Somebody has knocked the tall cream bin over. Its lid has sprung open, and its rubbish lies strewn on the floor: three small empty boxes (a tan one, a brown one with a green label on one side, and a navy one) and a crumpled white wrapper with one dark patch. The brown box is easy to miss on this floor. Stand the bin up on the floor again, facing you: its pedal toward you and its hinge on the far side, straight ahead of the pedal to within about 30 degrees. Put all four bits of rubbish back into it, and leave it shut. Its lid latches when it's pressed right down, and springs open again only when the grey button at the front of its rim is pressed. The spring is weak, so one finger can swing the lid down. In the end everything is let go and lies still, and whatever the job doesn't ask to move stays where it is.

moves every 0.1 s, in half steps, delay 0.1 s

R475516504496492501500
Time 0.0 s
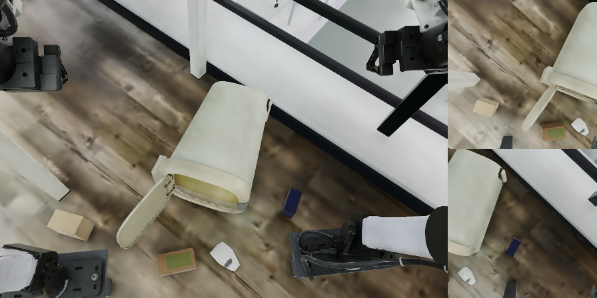C563 R577604340498589546600498509092 L427603325498588548600498506092

R450532510490484500500
R431546513486480502500
R449536514490486500500
R451536514492488501500
R445536515492488499500
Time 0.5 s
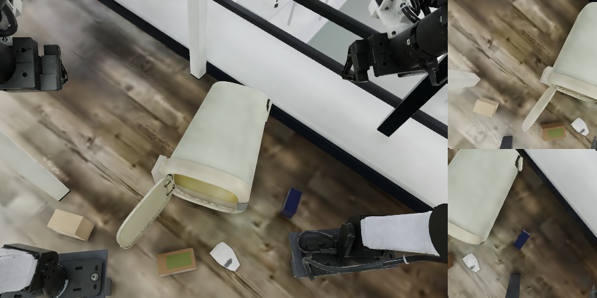C563 R566611341492592538598499522092 L427603325498588547600498506092

R432546517488484498500
R449536514490490498500
R451536512492490499500
R445538513492488497500
R433546513490484496500
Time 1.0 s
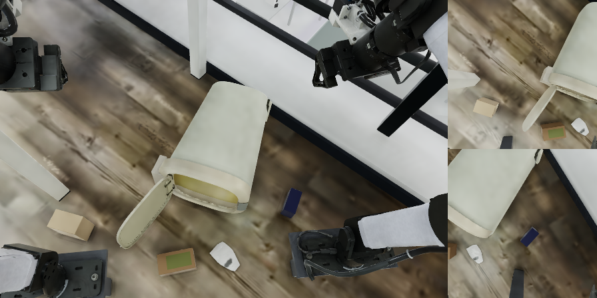C563 R555618343489595531595500532092 L427603325498588547600498506092

R449540512492490499500
R450540510492492499500
R443540511494490497500
R429548512490486496500
R450540508492490497500
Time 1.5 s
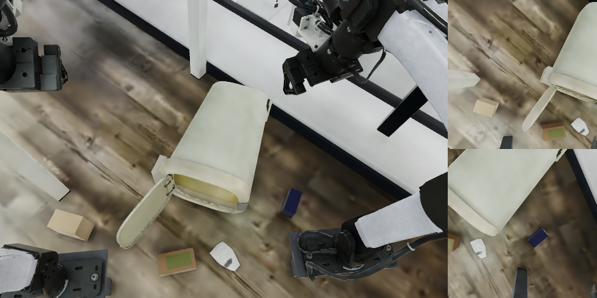C563 R542627345488596523590501543092 L427603325498588547600498506092

R450540510494490497500
R443538511496490499500
R429550510492486499500
R448540507492490499500
R446538507494490499500
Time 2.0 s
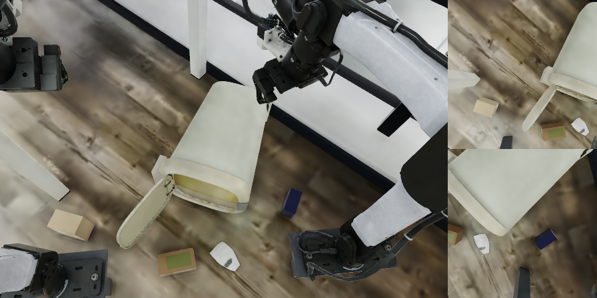C563 R530638346489598514585502552092 L427603325498588547600498506092

R437534512498488500500
R423542513498484500500
R439528514500488502500
R438524516501490504500
R432522519503488505500
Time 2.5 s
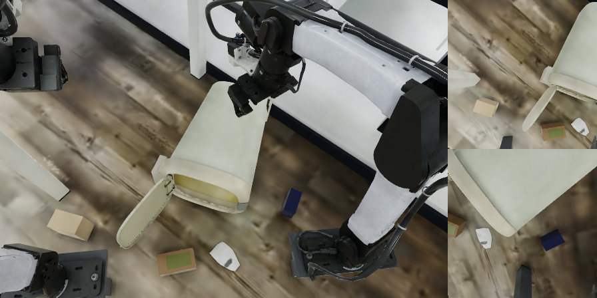C563 R520647346490599509580502559092 L427603325498588547600498506092

R420534519501484504500
R437528514502488502500
R437528512501488504500
R431526515503486505500
R418536514503484505500
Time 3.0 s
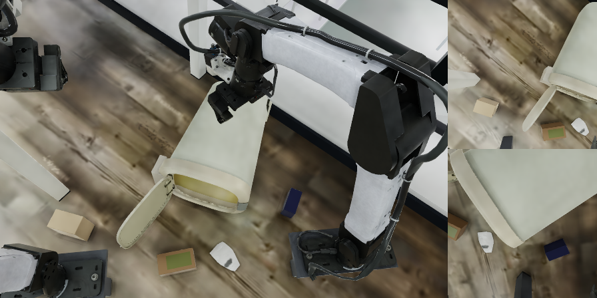C563 R508656348491599507575503567092 L427603325498588547600498506092

R435530511501486504500
R436530509501486504500
R429530514503484507500
R417540512503480507500
R434534505501484506500
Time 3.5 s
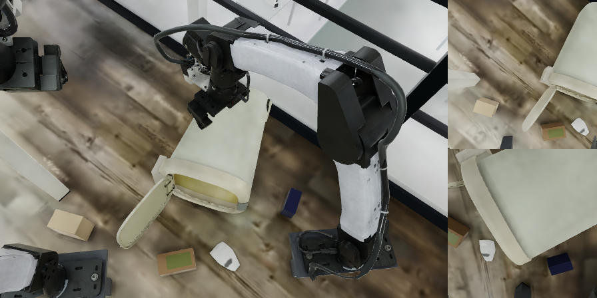C563 R496666349491599505568503573092 L427603325498588547600498506092

R436536505501484506500
R430536508503484509500
R417544508503480509500
R435536501501482506500
R437540503501482506500
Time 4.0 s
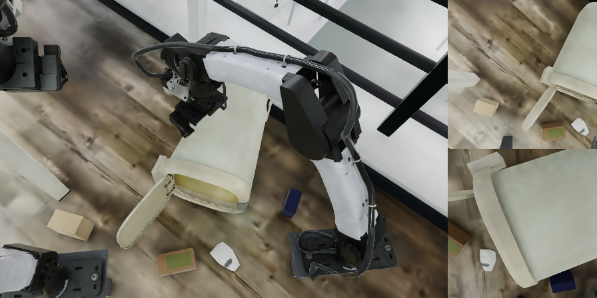C563 R486676349490600503561504579092 L427603325498588547600498506092

R432540507503482509500
R422552507503480509500
R437542499501484506500
R439544500501482508500
R435546503502482511500
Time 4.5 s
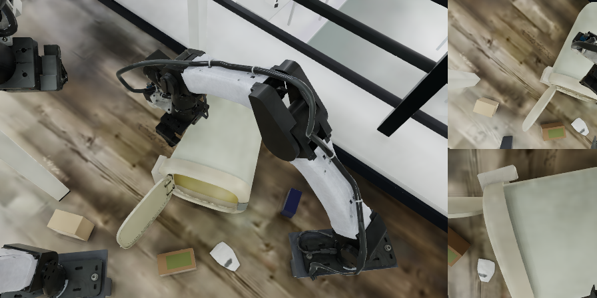C563 R476686349490599501554504584092 L427603325498588547600498506092

R426554506502478511500
R441546498501482508500
R446550495501480508500
R441552500504480511500
R435558501504478511500
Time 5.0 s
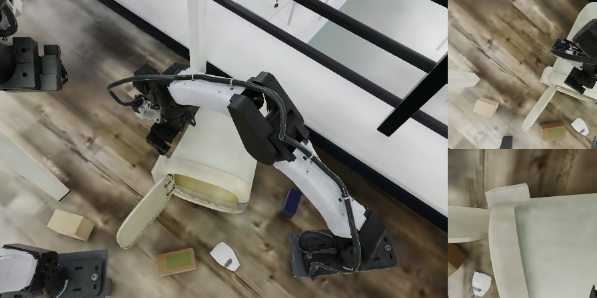C563 R468697349487599501546505589092 L427603325498588547600498506092

R448552495503480509500
R459548493503484509500
R464538498503486509500
R467532501503488509500
R470530499503488507500
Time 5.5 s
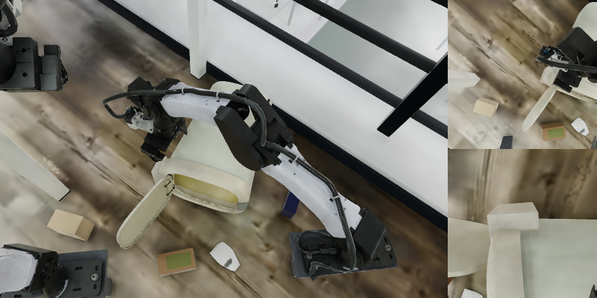C563 R462708349484599501538505592092 L427603325498588547600498506092

R472528497501490506500
R472522497501492506500
R472518499503492509500
R474516500503492509500
R474516498501492506500
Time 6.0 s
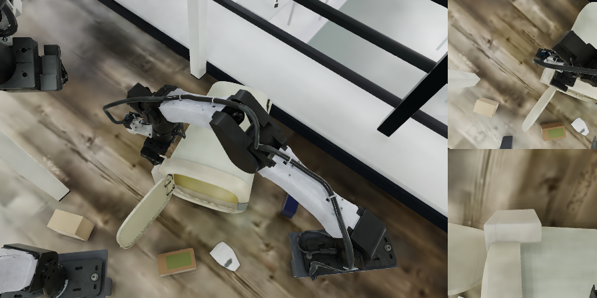C563 R460713349483599502535504594092 L427603325498588547600498506092

R477520494501492506500
R479516494499494506500
R483510493499494504500
R485506495499494504500
R485504495499494504500
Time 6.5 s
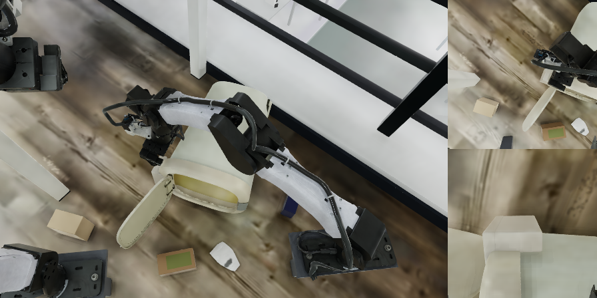C563 R459715349483598502534504594092 L427603325498588547600498506092

R485502495499496504500
R485502495499496504500
R489502494
R493502495
R496500497
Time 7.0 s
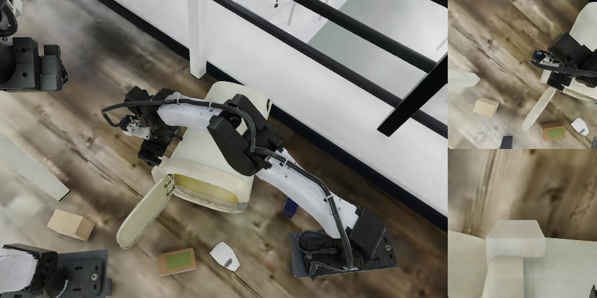C563 R457715349481598502532505595092 L427603325498588547600498506092

hold
hold
hold
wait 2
R499530496
R493560491
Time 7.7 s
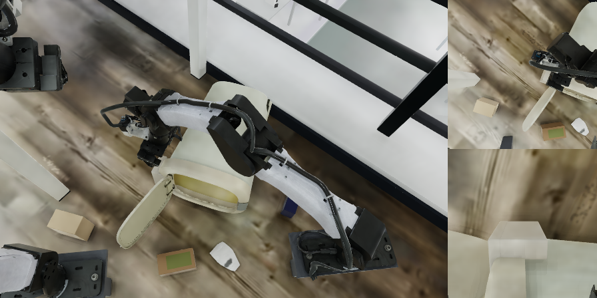C563 R457716349481598501532505595092 L427603325498588547600498506092

R495558491
R496562489
R490550496
R486544502
R492530501
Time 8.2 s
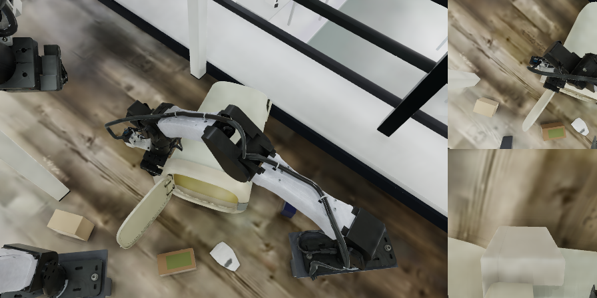C563 R456729346482598500530505595092 L427603325498588547600498506092

R494526501
R491520505
R491520507
R493522503
R498522500
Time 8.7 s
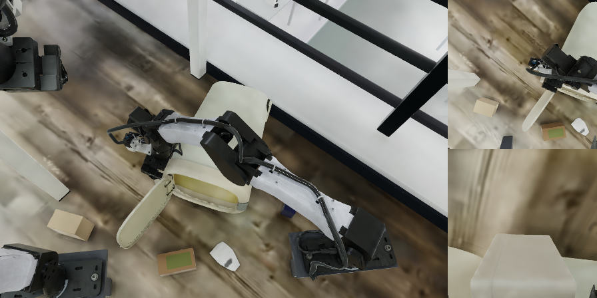C563 R456734346481598501530505595092 L427603325498588547600498506092

R500524498
R503528496
R503530494
R505528493
R508526491499504496500
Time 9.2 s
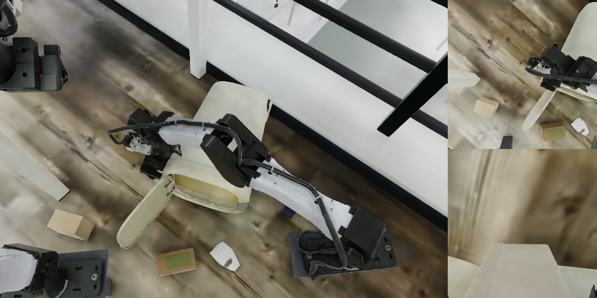C563 R455736347479598502530505595092 L427603325498588547600498506092

R510524491499504496500
R510522490499502496500
R512520490497502493500
R512520490497502493500
R510518490
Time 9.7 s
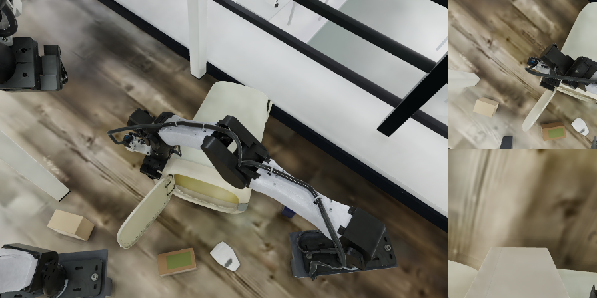C563 R454737347479598502531504595092 L427603325498588547600498506092

R510516490
R510516490
R510514491
R509512493
R509510493
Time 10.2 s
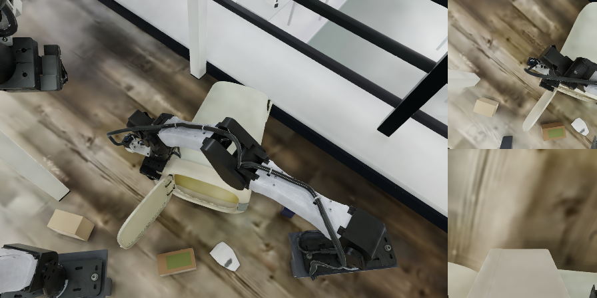C563 R454737347480598503532504595092 L427603325498588547600498506092

R509510493
R509510493
R509510493
R509510495
R509510495
R509510495
R507510495
R507510495
R507508495
R507508495
R507508495
R507508495
R507508495
R507508493498500498486
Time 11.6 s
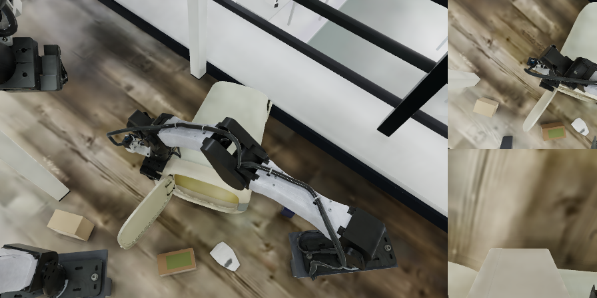C563 R454737347480598503532504595092 L427603325498588547600498506092

R508508491497500493486
R506506491497500495493
R499504496
R498504498
R498504498
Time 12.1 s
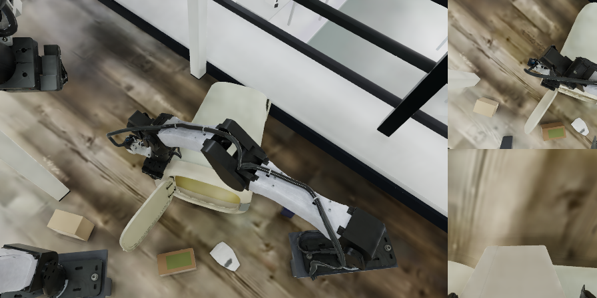C563 R456738346483599501532504595079 L427603325498588547600498506092

R498504498
R498504498
R499504496
R499504496
R499504496
R501504496
R499504496
R501504496
R501504496
R505506495498498498509
R513508494499496496509
R514508498499494496505
R518508503
R516508503
R515508505
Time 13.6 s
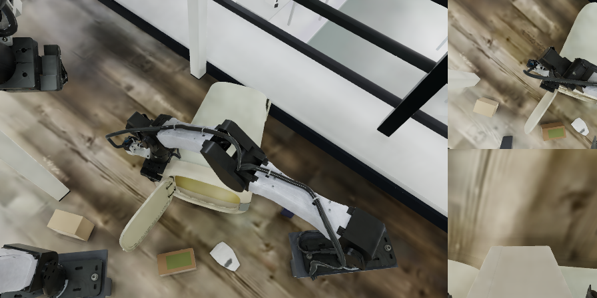C563 R455738345483599501531505595087 L427603325498588547600498506092

R515508505
R513508506
R513508506
R513508506
R513508506
R513508506
R513508506
R513508506
R513508506
R513508506
R506502501500498498460
R500498498500498498460
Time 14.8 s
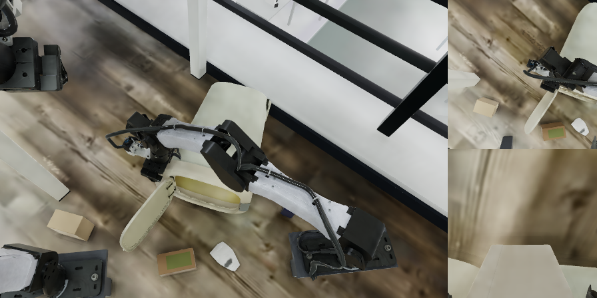C563 R455738345484599500530505595078 L427603325498588547600498506092

R516492489500502498478
R529488483500504498477
R541484476499508496477
R538488480499510494490
R534490490499512496490
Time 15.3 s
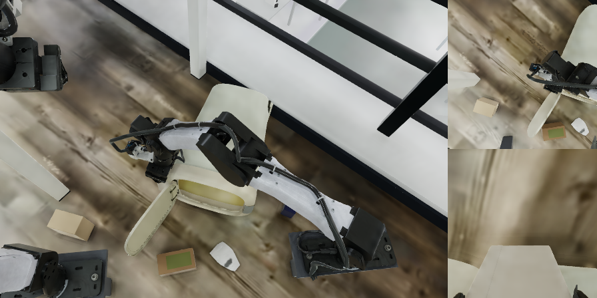C563 R459738341483599500529505596069 L427603325498588547600498506092

R525488498500514498490
R500500500500500500490
R500500500
hold
hold
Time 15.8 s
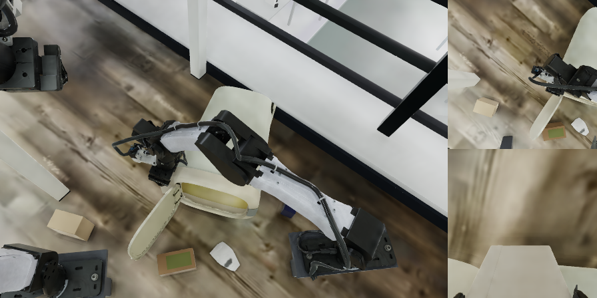C563 R460738339485599499529505596069 L427603325498588547600498506092

hold
R504498501499500494518
R506496501496498485518
R512496500497498479514
R508498514501498482500
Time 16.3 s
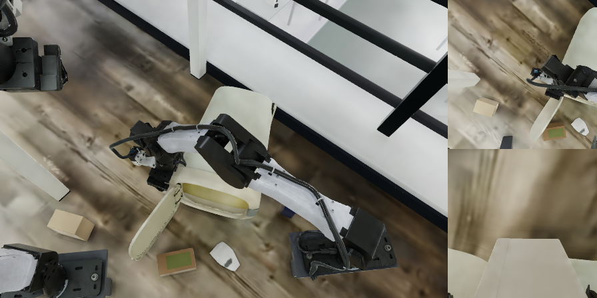C563 R462739337492600495529507596085 L427603325498588547600498506092

R503496517504498489500
R494494521507500497500
R494492521506500501500
R495490519506500503500
R495490517506500503500
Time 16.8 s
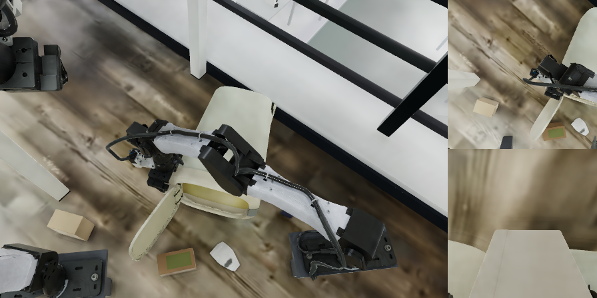C563 R463740336499600493528507596085 L427603325498588547600498506092

R497490518506500503500
R499490516
R500490514
R502490514
R502490514
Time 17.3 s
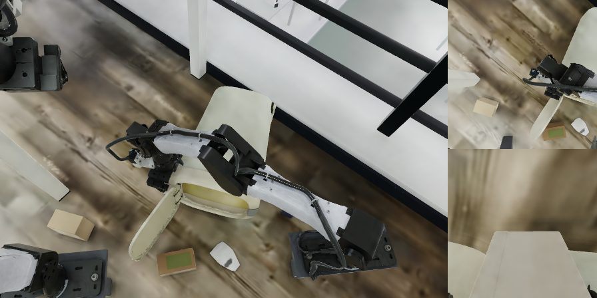C563 R463740337499600494528507596085 L427603325498588547600498506092

R502490514
R500490512
R500490514
R502490514
R499490516
R500490514
R500490514504500501460
R499490516504500501460
R494488509501500504478
R492488509501500504477
R495488505500500502477
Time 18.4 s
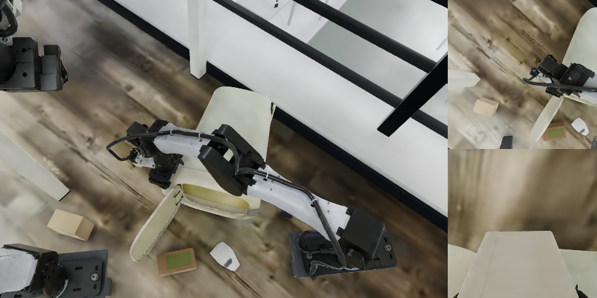C563 R463740337500600495528504596069 L427603325498588547600498506092

R491470515499502506490
R487450526500506512490
R485422540497510518490
R483394554496514524490
R478362571495518532490
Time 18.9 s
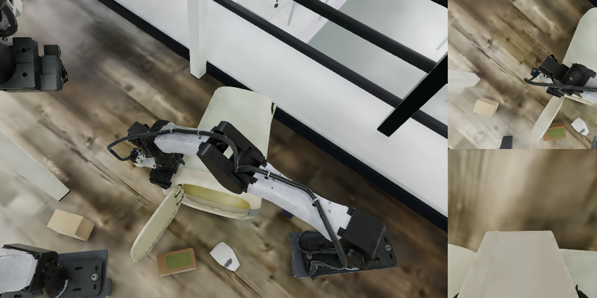C563 R465739338500600494528505596069 L427603325498588547600498506092

R468368568497518532490
R457346574498520538490
R450364556500514535490
R447338562499516542490
R442350553501514541490
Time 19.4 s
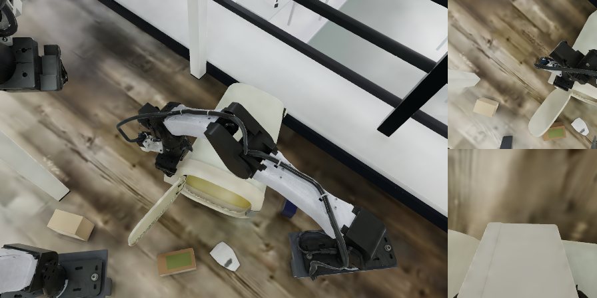C563 R468731345494600492535509593069 L427603325498588547600498506092

R441362547500512536490
R442336555499516542490
R441346549501514541490
R442352545501512539490
R441364537502510535490
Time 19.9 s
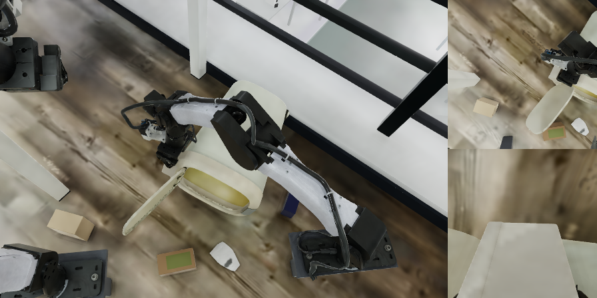C563 R469723350485599491540514591069 L427603325498588547600498506092

R441336547501514543490
R442340545501512541490
R440344543499512540490
R439356534502510537490
R439368524503506533490
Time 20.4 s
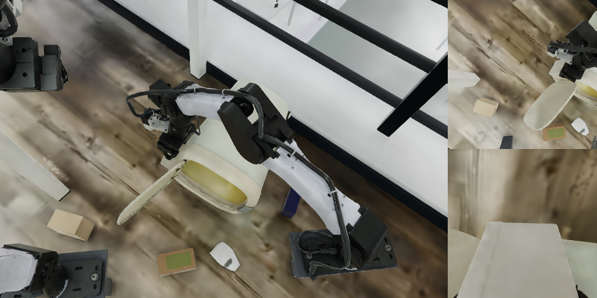C563 R469719353481598491542516589069 L427603325498588547600498506092

R439372522503506531490
R439372522503506531490
R440334541501512543490
R447344540501510541490
R455370535504506533490
